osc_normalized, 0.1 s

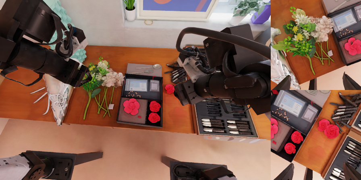R 285 -216 205, 38 15 -91, 46 -89 5, 75. L 307 146 242, 34 -16 -93, -42 -91 0, 78. Camera 98 -66 572, 43 6 -90, 6 -100 -3

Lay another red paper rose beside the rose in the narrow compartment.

[0.003, -0.029, 0.033, 0.018, -0.004, -0.070, -0.71, 0.000, 0.000, 0.000, 0.000, 0.000, 0.000, -0.71]
